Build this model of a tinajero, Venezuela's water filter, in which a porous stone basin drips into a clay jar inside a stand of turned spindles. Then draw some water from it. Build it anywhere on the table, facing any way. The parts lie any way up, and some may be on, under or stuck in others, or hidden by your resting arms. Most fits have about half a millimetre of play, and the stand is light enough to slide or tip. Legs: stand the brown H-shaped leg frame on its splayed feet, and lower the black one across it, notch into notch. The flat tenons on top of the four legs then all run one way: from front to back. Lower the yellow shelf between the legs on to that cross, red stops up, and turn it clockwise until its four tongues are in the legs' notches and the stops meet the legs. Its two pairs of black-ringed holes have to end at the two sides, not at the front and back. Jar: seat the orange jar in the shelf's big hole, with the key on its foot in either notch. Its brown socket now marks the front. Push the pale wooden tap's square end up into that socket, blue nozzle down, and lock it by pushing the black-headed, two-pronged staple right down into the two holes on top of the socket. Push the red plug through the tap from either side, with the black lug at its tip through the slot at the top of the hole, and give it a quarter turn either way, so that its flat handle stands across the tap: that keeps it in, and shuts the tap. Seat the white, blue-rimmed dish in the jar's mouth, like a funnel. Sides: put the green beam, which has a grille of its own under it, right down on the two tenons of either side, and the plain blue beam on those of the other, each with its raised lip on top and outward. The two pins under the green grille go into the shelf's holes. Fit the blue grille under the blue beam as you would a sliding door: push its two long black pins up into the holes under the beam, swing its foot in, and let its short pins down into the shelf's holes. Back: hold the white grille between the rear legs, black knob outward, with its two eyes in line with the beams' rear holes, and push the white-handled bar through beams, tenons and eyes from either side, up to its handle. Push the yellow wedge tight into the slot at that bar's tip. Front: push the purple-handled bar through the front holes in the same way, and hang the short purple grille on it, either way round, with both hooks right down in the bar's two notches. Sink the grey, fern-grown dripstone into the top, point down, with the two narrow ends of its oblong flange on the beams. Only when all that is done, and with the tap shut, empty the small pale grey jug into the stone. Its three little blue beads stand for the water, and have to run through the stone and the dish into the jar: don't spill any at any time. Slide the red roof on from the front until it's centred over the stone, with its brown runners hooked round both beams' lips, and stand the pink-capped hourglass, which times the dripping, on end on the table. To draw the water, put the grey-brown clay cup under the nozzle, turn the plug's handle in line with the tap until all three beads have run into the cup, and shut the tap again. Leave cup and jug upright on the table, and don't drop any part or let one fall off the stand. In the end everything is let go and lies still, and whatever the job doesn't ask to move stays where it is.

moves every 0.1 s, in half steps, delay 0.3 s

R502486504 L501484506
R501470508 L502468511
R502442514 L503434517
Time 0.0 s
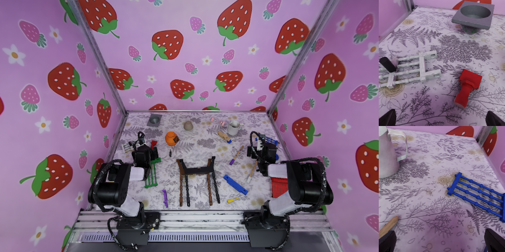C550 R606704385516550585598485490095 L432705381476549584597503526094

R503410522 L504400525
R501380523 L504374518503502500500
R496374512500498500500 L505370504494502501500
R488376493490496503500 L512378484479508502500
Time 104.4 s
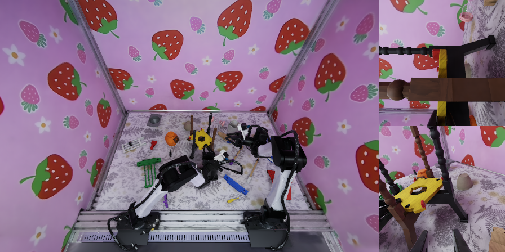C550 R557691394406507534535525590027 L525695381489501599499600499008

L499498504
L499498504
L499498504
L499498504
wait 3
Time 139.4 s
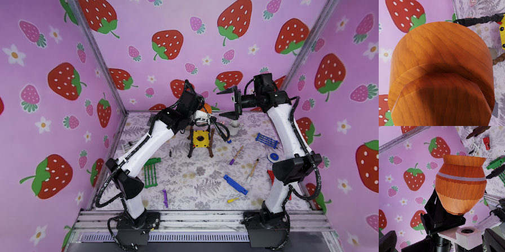C550 R534617385406530519517585450094 L507629391520553582473584452032

R501494496 L512416487522510477490
R501494496 L512416487522508477490
R501496496 L511422488519508477490
L509438494517506480490
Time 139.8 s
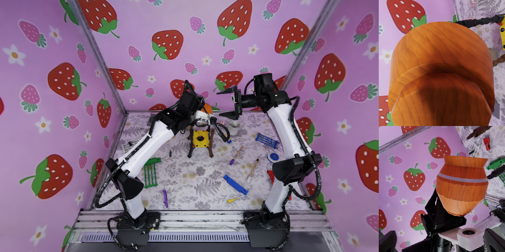C550 R534616385406529519517585451094 L507629391521553582473584453032

L509464502511502488490
L508486509506500495490
L507504508
L505508506
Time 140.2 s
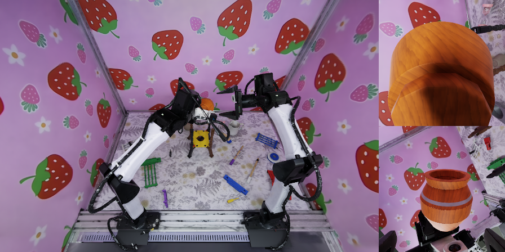C550 R534615385406529519517586452094 L508618388529543586480590462032

L504510505
L504512505
L502512507
L504512505
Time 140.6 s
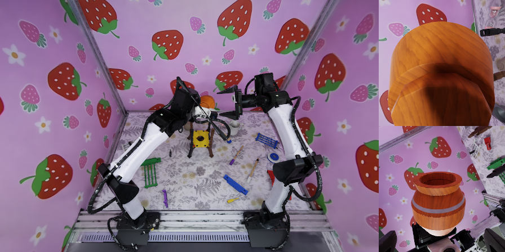C550 R534615385406529519517586452094 L508617388530541586481591463032

L504512505
L502508504
hold
hold
hold
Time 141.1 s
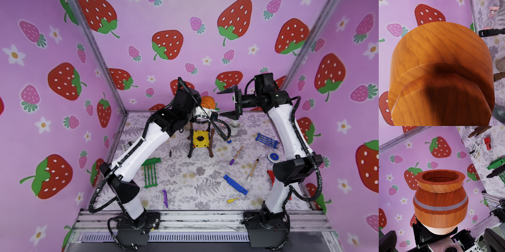C550 R534616385406529519517586451094 L509618389529542586480590462032

hold
R490504503
R479508505
R471510509
R469508512
R471504516
R473504517503504500500
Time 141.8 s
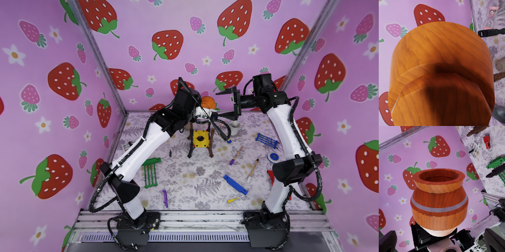C550 R531617384406530517518585450094 L509619389529542586480590462032

R473504517
R470506517
R479506519
R480508520
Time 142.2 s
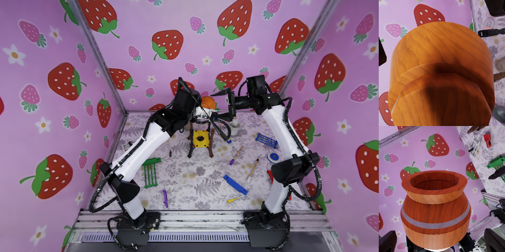C550 R526618385406530517519585451094 L509619389529542586480590462032

R482508521
R481512523
R485514521
R486514522
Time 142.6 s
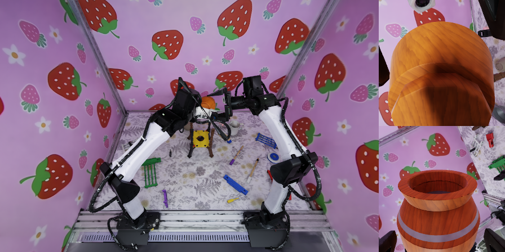C550 R523618385406530517518586452094 L509619389529542586480590462032

R485518524
R481518523
R481520523
R485520524
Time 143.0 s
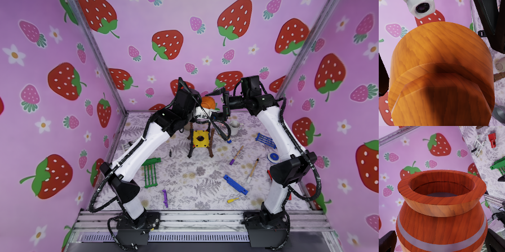C550 R521618385406529518518586452094 L509619389529542586480590462032

R491520526
R494522525
R494522525
R492522524
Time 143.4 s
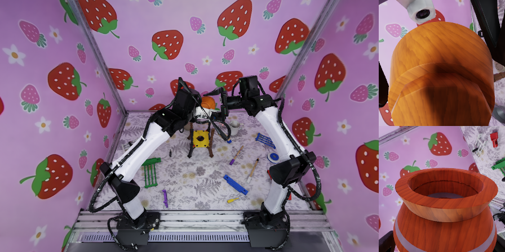C550 R519618385406529518518586453094 L509619389529542586480590462032

R492522524
R495520521
R496512512
R499502504
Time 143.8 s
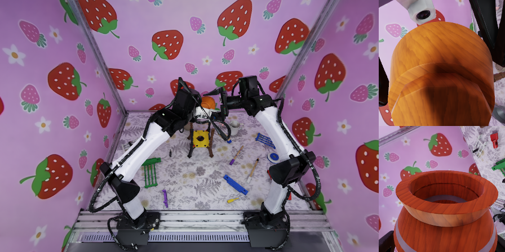C550 R519619386406530518518586452094 L509619389529542586480590462032

hold
hold
R501498498500500500460
R501498498500500500460
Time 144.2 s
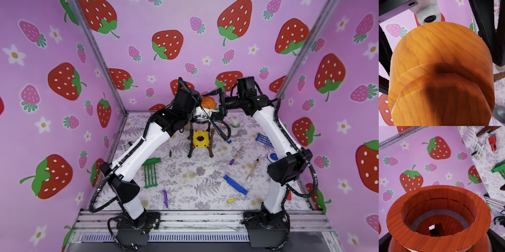C550 R518621388406530519518585451094 L509619389529542586480590462032

R501498498500500500460
R501498498500500500460
R501498498500500500460
hold
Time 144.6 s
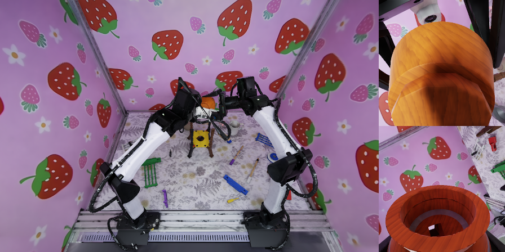C550 R518621388407530519518585451084 L509618389529542586480591463032

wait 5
L500500500500500500520
L500500500500500500520
L500500500500500500518
R498494499 L500506500
R498492499 L500510500
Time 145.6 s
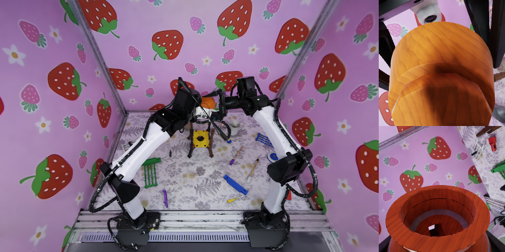C550 R519622388407531519518585450084 L509618389529541586480591463050

R498492499 L500510500
R498492499 L500508500
R498492499 L500508500
R498492499 L500508500
R498494499 L500508500
R498494499 L500508500
R498494499 L500508500
R498496499 L500508500
R500496497 L500508500
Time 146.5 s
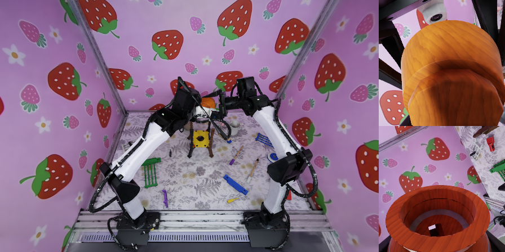C550 R519622388407531519518585450084 L509617389529541586481591463050

R500498497 L500508500
L500508500
L500508500
L500506500
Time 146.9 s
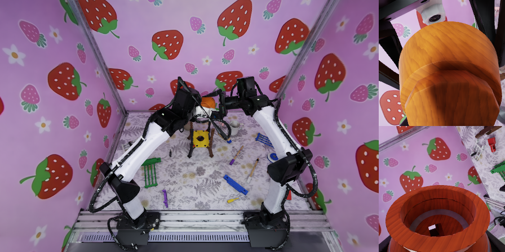C550 R518621388407531519518585451084 L509617389529541586481591463050

L500506500
hold
hold
hold
hold
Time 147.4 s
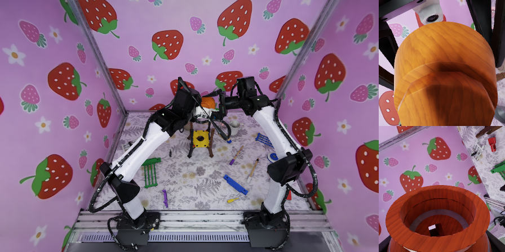C550 R518621388407530519518585451084 L509618389529542586480591463050

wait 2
L497494490
L493488480
L487482463
L482472447
L476458435
L468448432502498494500
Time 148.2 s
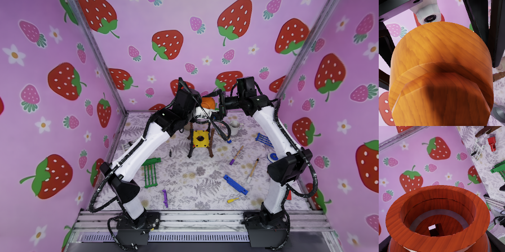C550 R518622388407530519518585451084 L509619388529543585479590462050

L469452440502496494500
L472462450501496496500
L467464468500492493500
L457460478500488490500
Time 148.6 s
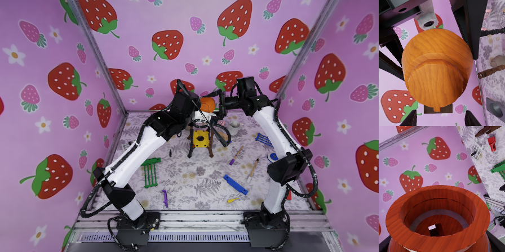C550 R518622388407530519518585451084 L507615380530544585478590462050

L441460489497480483500
L428462494494474478500
L409474502490468473500
L399486505485464469500
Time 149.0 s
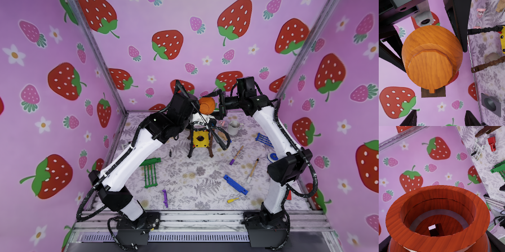C550 R518622388407530519518585451084 L504615376528546584479588458050

L427488498490474473500
L432498495487474473500
L432510495486474472500
L445512494488478476500
